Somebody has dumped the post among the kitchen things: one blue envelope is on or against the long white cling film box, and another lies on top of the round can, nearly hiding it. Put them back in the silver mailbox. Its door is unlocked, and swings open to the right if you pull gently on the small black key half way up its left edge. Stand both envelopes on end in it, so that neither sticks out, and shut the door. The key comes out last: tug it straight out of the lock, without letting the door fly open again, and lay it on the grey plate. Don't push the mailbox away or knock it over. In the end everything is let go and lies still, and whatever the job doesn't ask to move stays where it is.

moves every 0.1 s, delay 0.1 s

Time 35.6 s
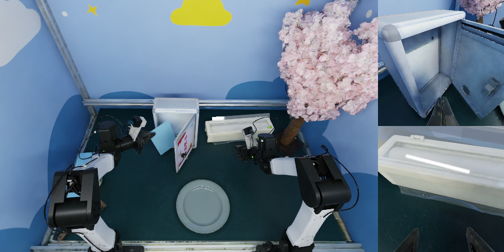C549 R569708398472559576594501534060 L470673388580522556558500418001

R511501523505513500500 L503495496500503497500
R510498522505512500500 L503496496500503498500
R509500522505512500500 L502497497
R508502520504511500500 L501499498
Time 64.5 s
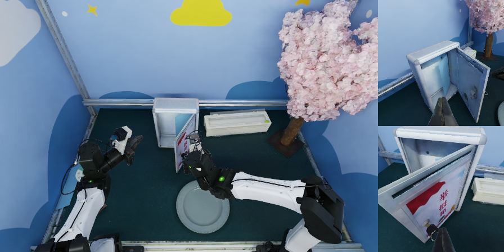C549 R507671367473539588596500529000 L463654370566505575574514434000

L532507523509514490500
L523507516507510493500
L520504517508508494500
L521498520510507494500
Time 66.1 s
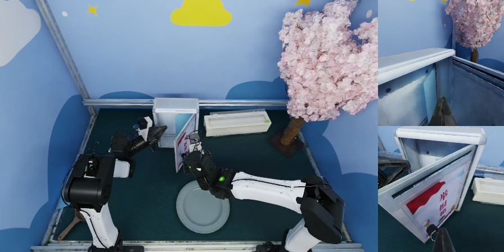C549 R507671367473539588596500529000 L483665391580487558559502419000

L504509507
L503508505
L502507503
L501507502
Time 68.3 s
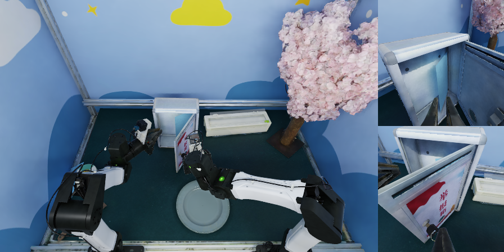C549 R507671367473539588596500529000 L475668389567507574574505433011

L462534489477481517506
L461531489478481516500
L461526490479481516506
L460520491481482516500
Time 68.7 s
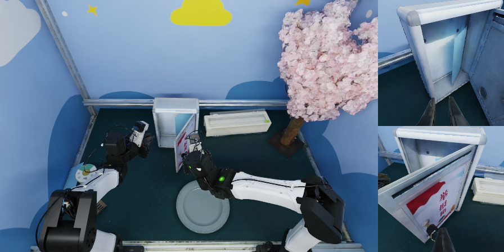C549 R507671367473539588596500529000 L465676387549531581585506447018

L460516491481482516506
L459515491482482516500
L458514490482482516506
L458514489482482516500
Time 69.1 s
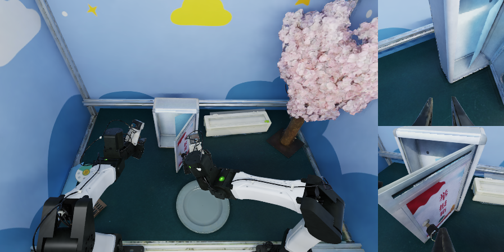C549 R507671367473539588596500529000 L455680387528551581591512461025

L457512489482482516506
L457513489482483516500
L456516489480482516506
L455520488479482516500
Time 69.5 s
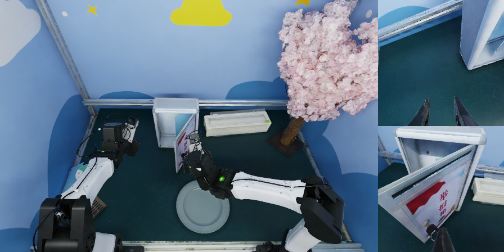C549 R507671367473539588596500529000 L444681386507564576594521473032

L455519487479482516506
L455517486480482516500
L455514486480482517505
L455513486481482517500
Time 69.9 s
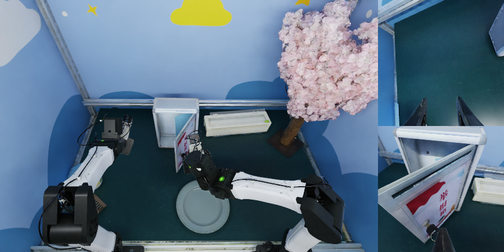C549 R507671367473539588596500529000 L433686386484576563593533484039

L455512485481481517500
L454512483481481516500
L454511482481480516500
L454510481481480516500
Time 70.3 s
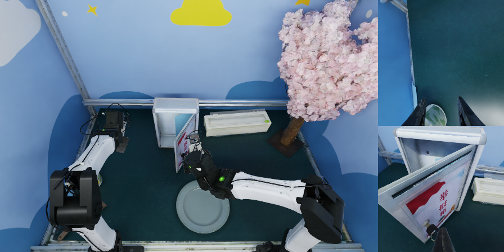C549 R507671367473539588596500529000 L422689386463580547588546491040

L455510479481480516500
L455509478481480517500
L455509476481479517500
L456508475481479517500
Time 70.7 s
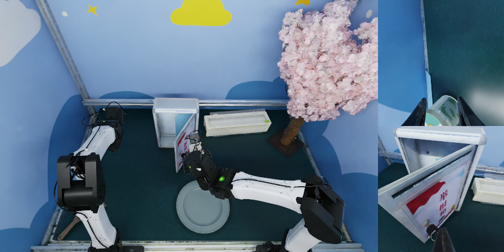C549 R507671367473539588596500529000 L410692385445579526581558497040

L459506474482480516500
L463504473484482515500
L469502474486485514500
L478499477489489510500
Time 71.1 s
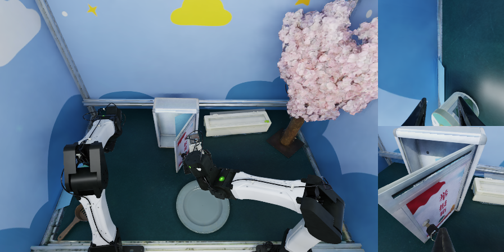C549 R507671367473539588596500529000 L399695383431573506573569500040

L481498479490490509500
L483498480491491508500
L483499481492491507500
L483500481491491507500
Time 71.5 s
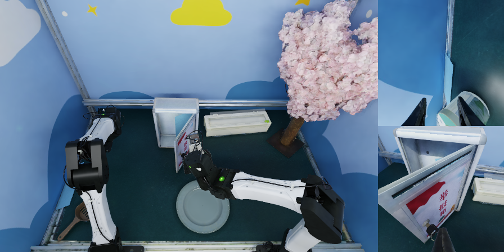C549 R507671367473539588596500529000 L395696382426567498567574501040

L484500481491492506500
L484499482492492506500
L485499481491492506500
L488498483493494505500
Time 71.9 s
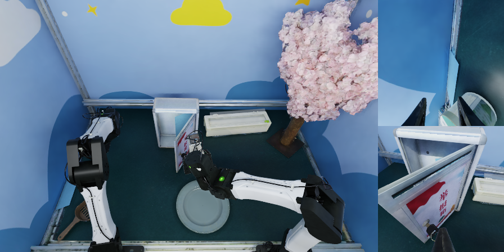C549 R507671367473539588596500529000 L392697380424564491564576501041

L491498484494495504500
L494497484494496503500
L495498484494496503500
L495498485494497503500
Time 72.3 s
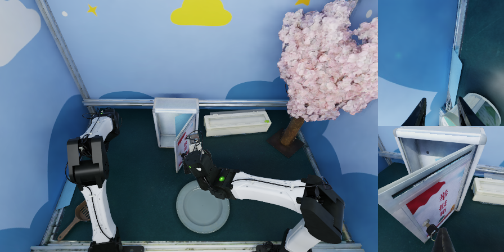C549 R507671367473539588596500529000 L390697380423563489563578501041

L495498486495497502500
L495499488495497502500
L497500491496498501500
L498501494
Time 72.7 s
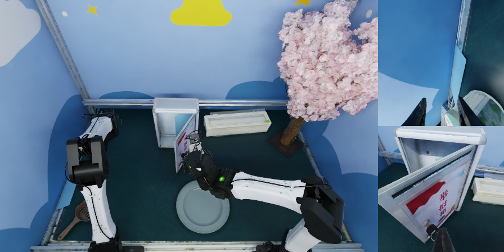C549 R507671367473539588596500529000 L389696377422561485561579500041

L500500498
hold
hold
hold
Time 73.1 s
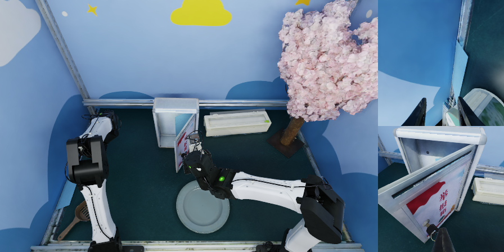C549 R507671367473539588596500529000 L389696376422560483561579499041

L497510501500499496496
L493521501500499492500
L489531502500498489491
L489537504500498486494
L495531505500500488500
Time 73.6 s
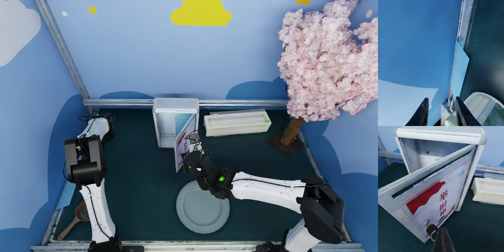C549 R507671367473539588596500529000 L386699375424562481563578500035

L499528507501501488495
L501524509502502489495
L500524509502501489500
L500520507501501491500
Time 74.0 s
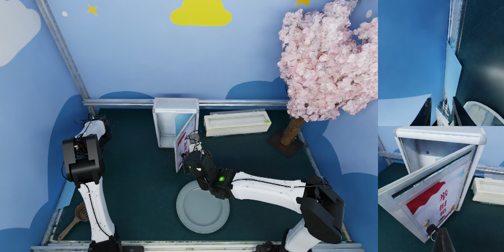C549 R507671367473539588596500529000 L383708375430568478570572501027

L501518507502501493500
L502515507502502495500
L503514508503502495500
L502516505502502496500
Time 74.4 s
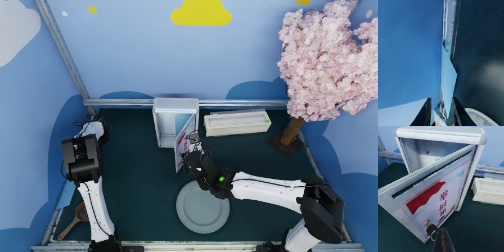C549 R507671367473539588596500529000 L382711375432570477572570501027

L502519503501502495500
L502520501500502496500
L503519501500502496500
L504516502500502496500
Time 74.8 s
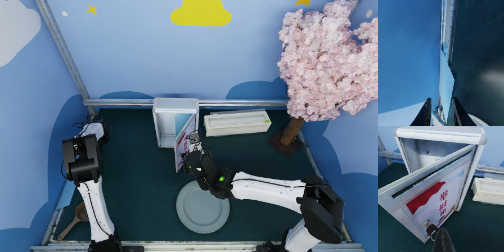C549 R507671367473539588596500529000 L382713376433571478572569502027

L504512502500502496500
L504510503500501496500
L504509502500501496500
L504509502500501496500
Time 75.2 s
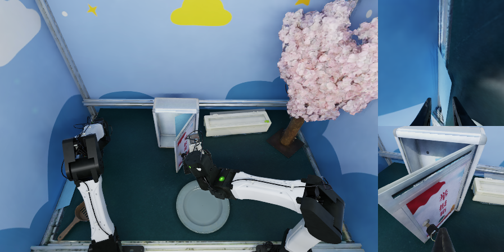C549 R507671367473539588596500529000 L382715375433571478572569501027

L503507502501501496500
L502504502501501497500
L501503501
hold
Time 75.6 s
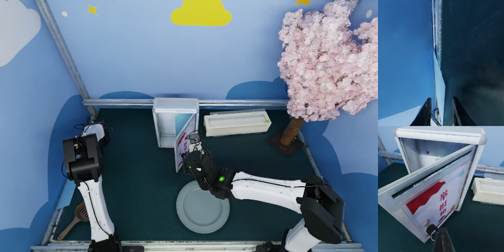C549 R507671367473539588596500529000 L383717376435573479574567501027

hold
hold
hold
hold
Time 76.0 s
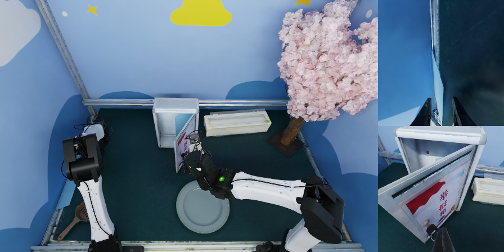C549 R507671367473539588596500529000 L383717376435573479575566501027

hold
L500500500
L499501500
L499503499
L498504499
L498504499
L497504500
L497505501
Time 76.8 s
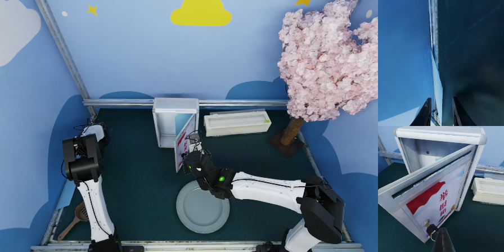C549 R507671367473539588596500529000 L382718376435573479575566501027

L498505501
L499505501
L499503500
L499502500
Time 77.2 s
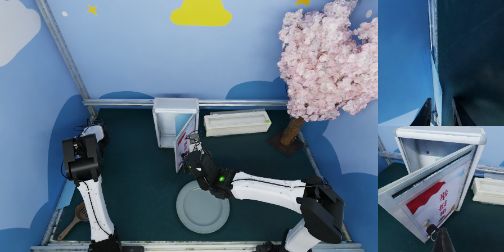C549 R507671367473539588596500529000 L382719376435573479575566501027

hold
hold
L495501500
L491501499
L488500499
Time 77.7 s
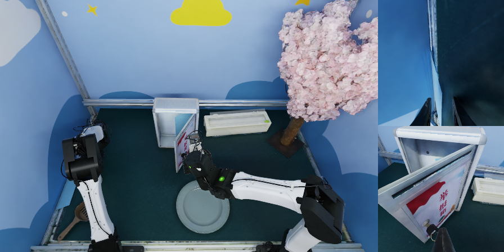C549 R507671367473539588596500529000 L381719376435573480575566501027

L486500499
L486500500
L487500501
L491500502
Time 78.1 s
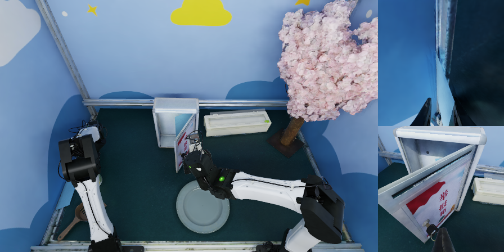C549 R507671367473539588596500529000 L377719375435573479575566501027

L492500503500501501494
L492501503500501501494
L493501503
L492500503501501501492
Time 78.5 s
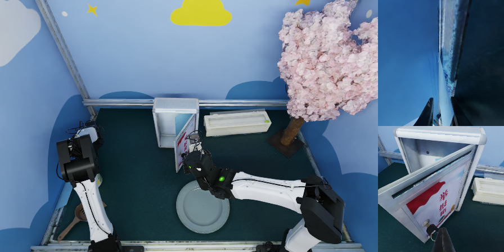C549 R507671367473539588596500529000 L375720374435573478575566500022

L491500503501500501492
L493499503501500501495
L496499503
L498498504
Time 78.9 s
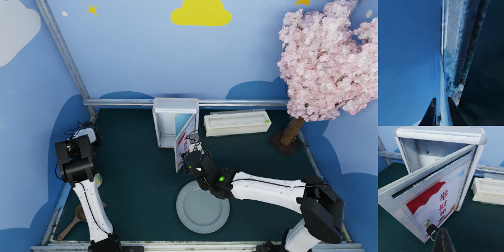C549 R507671367473539588596500529000 L373721374435573478575566500014

L498497505
L499496505
L499496505
L499496504
L499496504
L499497503
L499498502
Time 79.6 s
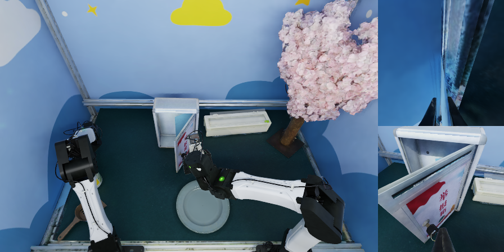C549 R507671367473539588596500529000 L372721374435573478575567500014

hold
hold
hold
L500499500500500500486
L500499500500500500486
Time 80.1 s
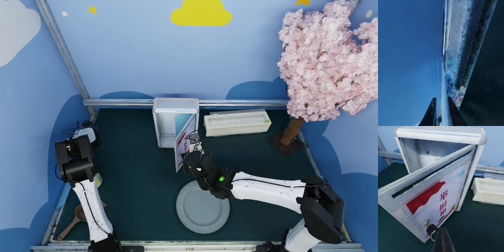C549 R507671367473539588596500529000 L372720374435573479574567501009

hold
hold
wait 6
L503492501
L506485502
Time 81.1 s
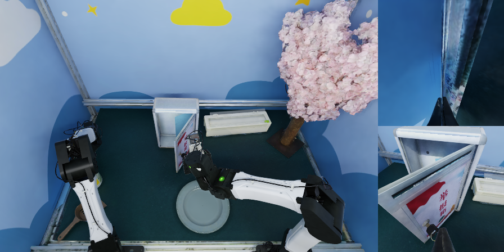C549 R507671367473539588596500529000 L372720375435573479575567500001

L510470502
L511457499
L514442497
L516430494
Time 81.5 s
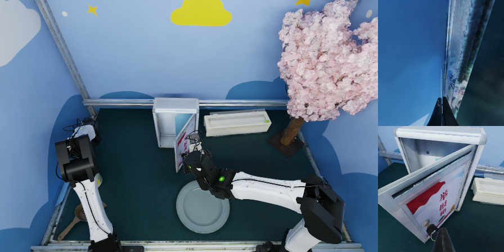C549 R507671367473539588596500529000 L373716376435573478575566500001

L519420493501500505500
L522418490500501509500
L530421488498503512500
L535423486498504513500
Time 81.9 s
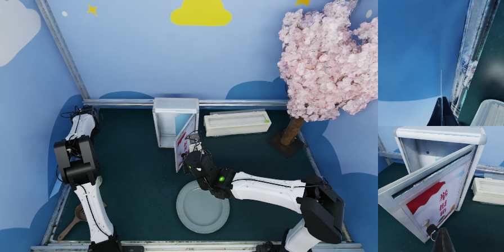C549 R507671367473539588596500529000 L378695377431570481571570500001

L541427486503508506500
L546429485507512499500
L545436484511513491500
L544446484512514486500
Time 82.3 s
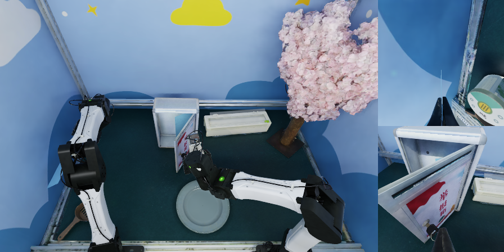C549 R507671367473539588596500529000 L390674378425566492566575497001

L543463486510515481500
L543474489509516479500
L542481491509517477500
L542482492511518477500
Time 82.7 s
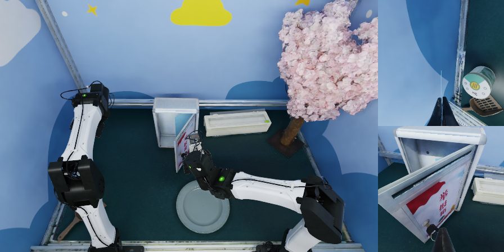C549 R507671367473539588596500529000 L401659375434574511575566498001

L541483492512517476500
L541484495513517476500
L539486498515517476500
L539489500515517476500
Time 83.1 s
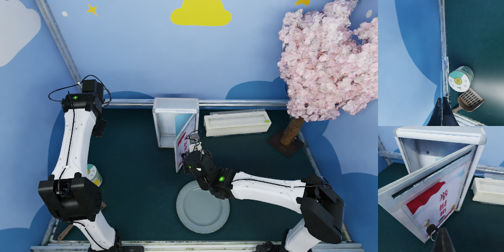C549 R507671367473539588596500529000 L410653372452583527586551494001

L536490500516517476500
L536487502518516476500
L536488503519517476500
L537487504520517477500
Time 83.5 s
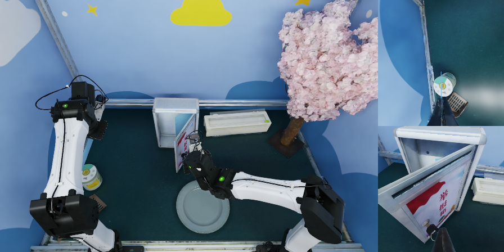C549 R507671367473539588596500529000 L418651371473587542593534489001

L537488506521517477500
L538487507522517477500
L538487508523518477500
L538486509525518478500
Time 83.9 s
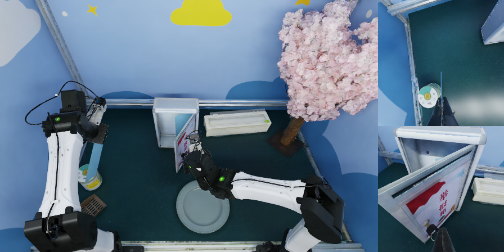C549 R507671367473539588596500529000 L425651370494583556597518484001

L538485509526518478500
L538484510526518479500
L538483511527519479500
L539484511528519479500
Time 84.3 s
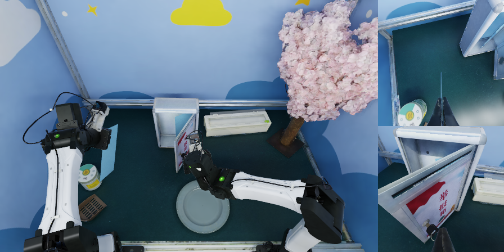C549 R507671367473539588596500529000 L432652370516571568597503475001

L539485510528519479500
L539484509529519480500
L539483510530520481500
L540484510530520482500
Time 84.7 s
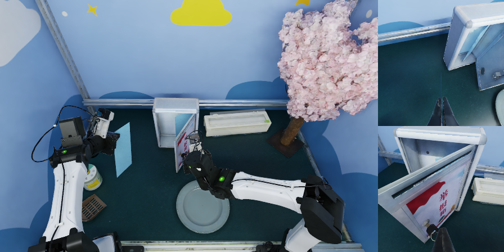C549 R507671367473539588596500529000 L441656372536554577593491463001

L541485510530522484500
L543485510531522485500
L546488511531525487500
L547495511530526488500
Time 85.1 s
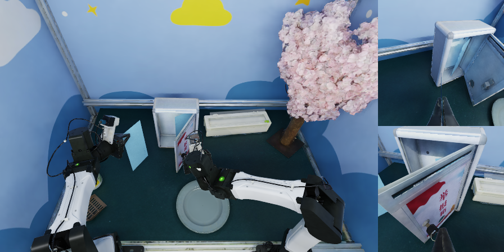C549 R507671367473539588596500529000 L449661376552531579585486449001

L545499511528526491500
L543496507527524493500
L537490503525522496500
L532487498523519497500
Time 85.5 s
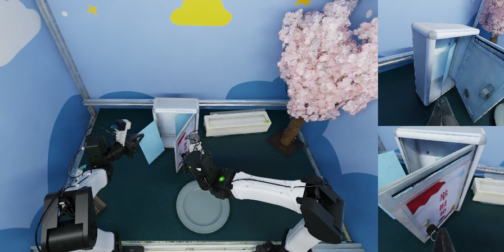C549 R507671367473539588596500529000 L459669383567516573574485435001

L527488495520517499500
L525491494516516500500
L522492493513514500500
L519491493512513500500
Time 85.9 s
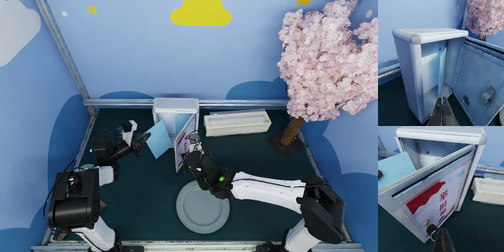C549 R507671367473539588596500529000 L466670386575505566566493425001

L517491493511511500500
L516493493509511500500
L515495493508510500500
L515496493508510500500
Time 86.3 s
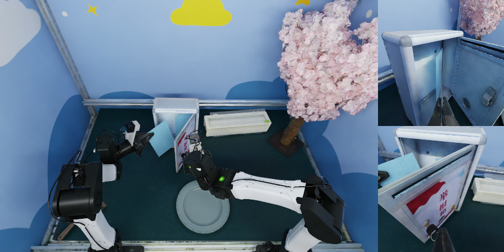C549 R507671367473539588596500529000 L469671387579501561561497421001

L513496492507509500500
L512494491506509500500
L510492491506508501500
L509492491505507501500
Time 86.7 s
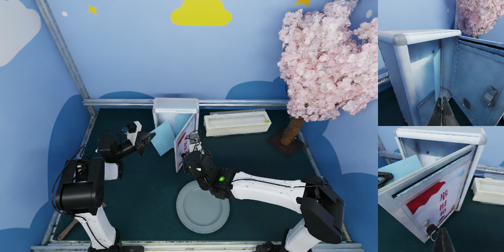C549 R507671367473539588596500529000 L470672388581500559559499419001

L509494490504507501500
L509495490504506501500
L507495491504505500500
L504496493503504500500
